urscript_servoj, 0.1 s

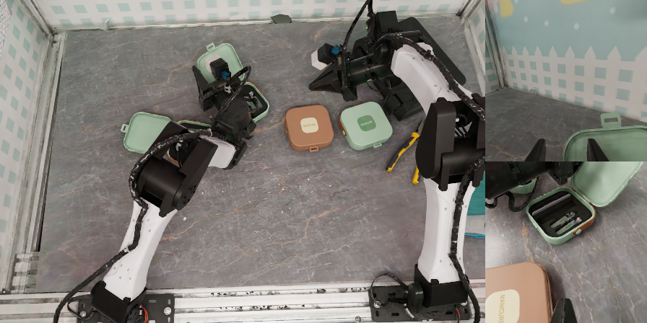R joints 6 135 113 -55 -55 -75, 480 -123 86, 5 83 -56, 100 -6 0, 0. L joints -33 143 79 74 -63 12, 533 138 101, 86 50 8, 51 -86 -6, 35. Camera -20 47 880, 37 1 -93, -3 -100 -2
servoj([0.0990, 2.3608, 1.9759, -0.9526, -0.9640, -1.3167]) # right
rq_move(255) # right
servoj([-0.5763, 2.5017, 1.3754, 1.2942, -1.0938, 0.2110]) # left
rq_move(157) # left

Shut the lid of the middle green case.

servoj([0.0985, 2.3557, 1.9702, -0.9453, -0.9581, -1.3135]) # right
servoj([-0.6057, 2.4181, 1.3344, 1.1461, -1.1364, 0.1350]) # left
rq_move(155) # left
